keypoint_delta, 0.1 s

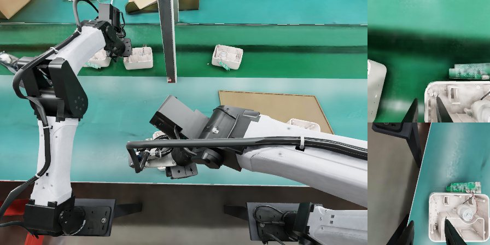R -48 441 88, -47 88 -6, -20 -3 98, 37. L -271 523 595, -8 82 57, 99 2 11, 21. Camera 552, -1 90 43, 100 1 0

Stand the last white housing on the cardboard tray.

R495533495511504490511508500 L499458494506492510497493509
